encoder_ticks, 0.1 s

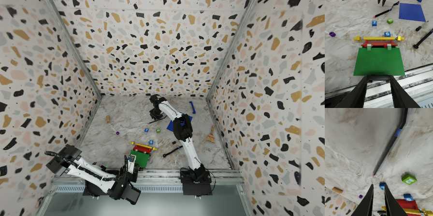R joints 32 136 124 -67 -11 75, 416 -10 71, 6 25 -97, -67 -71 -22, 22. L joints -114 81 42 -61 -49 -104, 49 94 90, 74 -19 -64, -24 -97 1, 47. Camera -133 -52 872, 64 -3 -76, 0 -100 4
2412,3599,3464,1281,1926,2905,22,754,2966,2528,1348,1490,865,47

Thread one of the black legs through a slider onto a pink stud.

2411,3599,3464,1281,1925,2905,22,754,2966,2528,1348,1490,865,3
